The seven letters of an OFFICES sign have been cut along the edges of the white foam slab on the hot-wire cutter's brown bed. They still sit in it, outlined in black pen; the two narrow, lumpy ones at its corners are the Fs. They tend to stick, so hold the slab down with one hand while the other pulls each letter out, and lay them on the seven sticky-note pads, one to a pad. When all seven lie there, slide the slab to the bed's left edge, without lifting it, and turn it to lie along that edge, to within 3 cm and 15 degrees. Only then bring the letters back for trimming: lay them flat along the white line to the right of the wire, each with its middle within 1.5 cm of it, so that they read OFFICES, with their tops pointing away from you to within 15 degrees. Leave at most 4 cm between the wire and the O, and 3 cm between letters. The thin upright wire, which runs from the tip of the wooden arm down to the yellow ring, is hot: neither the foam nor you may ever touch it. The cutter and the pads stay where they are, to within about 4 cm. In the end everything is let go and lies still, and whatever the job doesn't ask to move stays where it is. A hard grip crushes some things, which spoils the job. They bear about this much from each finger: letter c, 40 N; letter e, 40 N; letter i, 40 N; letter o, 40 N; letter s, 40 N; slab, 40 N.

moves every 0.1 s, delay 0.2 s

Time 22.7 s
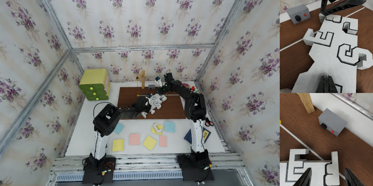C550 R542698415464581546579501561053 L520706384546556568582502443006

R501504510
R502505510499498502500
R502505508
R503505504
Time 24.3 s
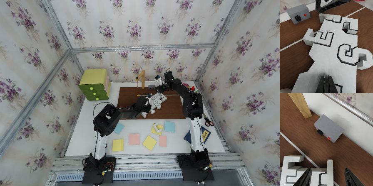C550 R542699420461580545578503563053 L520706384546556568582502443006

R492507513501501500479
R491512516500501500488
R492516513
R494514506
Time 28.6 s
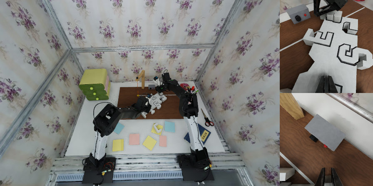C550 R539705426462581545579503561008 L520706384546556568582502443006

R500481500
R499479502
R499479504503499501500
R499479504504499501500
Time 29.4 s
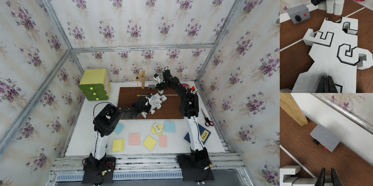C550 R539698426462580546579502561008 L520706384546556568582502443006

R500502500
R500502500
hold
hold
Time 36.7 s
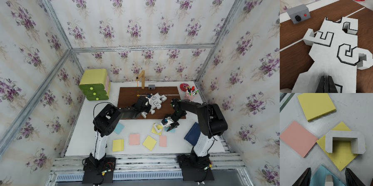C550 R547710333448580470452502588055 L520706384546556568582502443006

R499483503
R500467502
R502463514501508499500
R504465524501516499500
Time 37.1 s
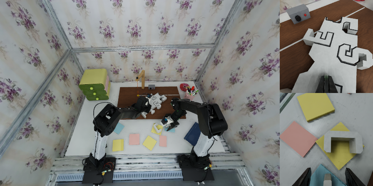C550 R546708334448580470452502588055 L520706384546556568582502443006

R503477519500515499500
R505487526499519499500
R504492533499521499500
R502493532500519499500
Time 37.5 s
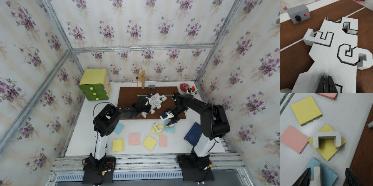C550 R546699340446581476460501592055 L520706384546556568582502443006

R501496541501521499500
R500501544500523499500
R500502539501520499500
R500501543502522498500
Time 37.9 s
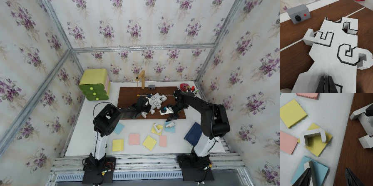C550 R547697348444581485477502597055 L520706384546556568582502443006

R499500547502524498500
R498500543502520499500
R496500546503522499500
R494500548502524499500
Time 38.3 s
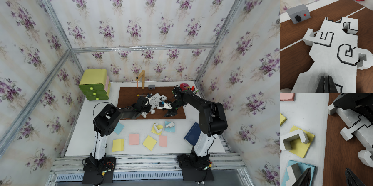C550 R546698359444583495496503600055 L520706384546556568582502443006

R495499542503520499500
R492498546503521499500
R489498548503523499500
R489498543503520499500
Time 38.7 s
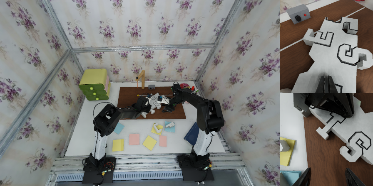C550 R545698369446584505517505599055 L520706384546556568582502443006

R488498545503521499500
R487497548503524499500
R489497542504520500500
R486496544504522500500
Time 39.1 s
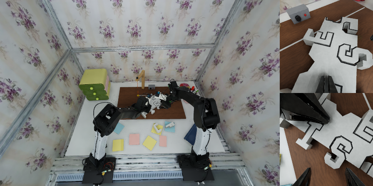C550 R542699379450586513534505594055 L520706384546556568582502443006

R485496546503524500500
R486496543504520500500
R485496542504520500500
R487496537504520500500
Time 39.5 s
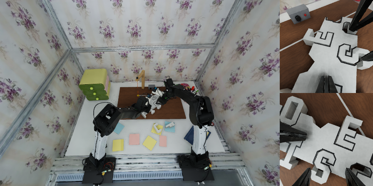C550 R537699389456587522552505585055 L520706384546556568582502443006

R486496538504519500500
R488496530503516500500
R490497526503514500500
R492497522503512500500
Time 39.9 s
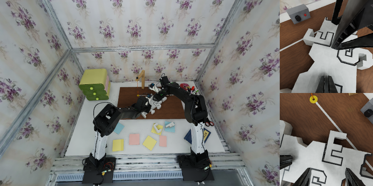C550 R533699397461588529565504576055 L520706384546556568582502443006

R492498520503511501500
R492497519503509501500
R492497518503509501500
R491497518504508501500
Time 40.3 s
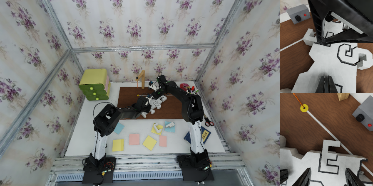C550 R530699401465588532572504569055 L520706384546556568582502443006

R491497517504508501500
R491497516504507501500
R493497515504505501500
R495497513504504501500
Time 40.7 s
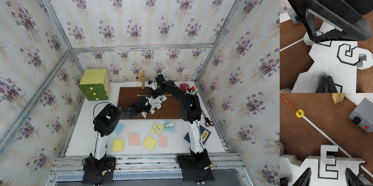C550 R529699404468589533577504564055 L520706384546556568582502443006

R496497511504502501500
R496497510505502501500
R495496510505502501500
R495496511505502501500
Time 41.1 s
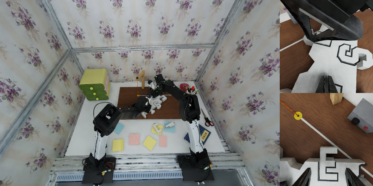C550 R528699405469589534578504562055 L520706384546556568582502443006

R495497510505501501500
R496497509504500501500
R497497507503500501500
R499497504
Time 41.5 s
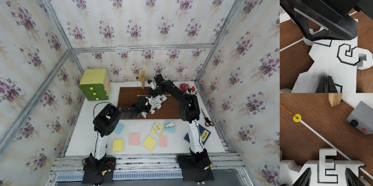C550 R528699406469588536579503562055 L520706384546556568582502443006

R500498502
hold
hold
hold
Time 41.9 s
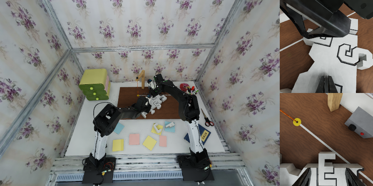C550 R527699407468587538579502561055 L520706384546556568582502443006

hold
R495503504
R491507509
R488513512
R489518507
R493518502497501499500
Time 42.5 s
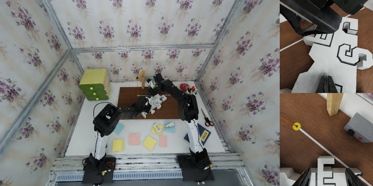C550 R525698410468586540579501562055 L520706384546556568582502443006

R498515499497501499500
R500512498
R501510499
R501509499
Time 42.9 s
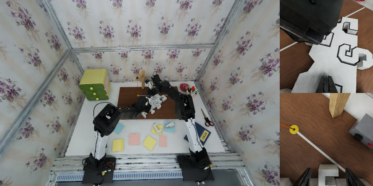C550 R523703412468587538579502562055 L520706384546556568582502443006

R501513498
R501516497
R502519496
R501519496
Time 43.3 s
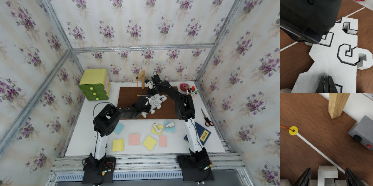C550 R522704412468586539579502561055 L520706384546556568582502443006

R501516497
R501513497
R501511496
R502510496
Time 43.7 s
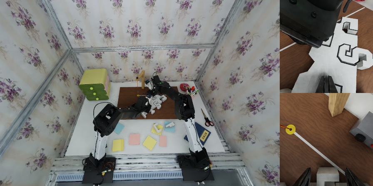C550 R522706412468586539579502561055 L520706384546556568582502443006

R502510496
R502509496
R501508496
R501506497
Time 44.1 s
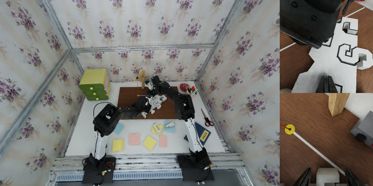C550 R523707412468586539579502561055 L520706384546556568582502443006

R501504499
R500502499
hold
hold
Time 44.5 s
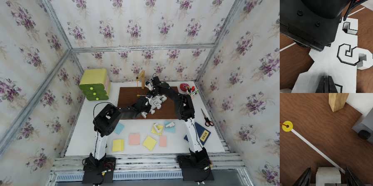C550 R523709411469587538579502561055 L520706384546556568582502443006

hold
hold
R499499500500500500494
R500499500500500500494
R500499500500500500488
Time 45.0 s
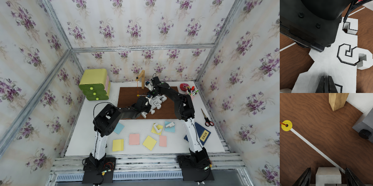C550 R523709411469587537579502561054 L520706384546556568582502443006

R500499500500500500488
R500499500500500500488
R500498500500500500488
R500499500500500500490
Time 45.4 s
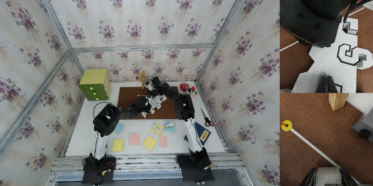C550 R523709411469587537579502561039 L520706384546556568582502443006

R499499500500500500491
R499499500500500500494
R499499500500500500494
R499488500500500500504
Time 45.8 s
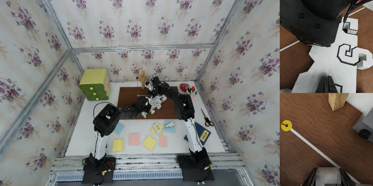C550 R523709411469587538579502561036 L520706384546556568582502443006

R499477500
R500466500
R499456500
R498460501
